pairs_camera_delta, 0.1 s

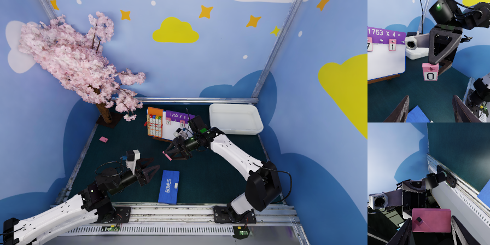R -63 146 714, -88 46 13, 43 64 64, 50. L -131 182 689, 81 -39 43, 57 38 -73, 57. Camera 894, 1 -63 -78

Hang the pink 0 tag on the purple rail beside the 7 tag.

R: position x=-4 y=+2 z=+0 rotation rx=-1.5 ry=-1.4 rz=-0.2 grip=-41 | L: position x=+0 y=+1 z=+1 rotation rx=+0.2 ry=+0.6 rz=-1.0 grip=+1
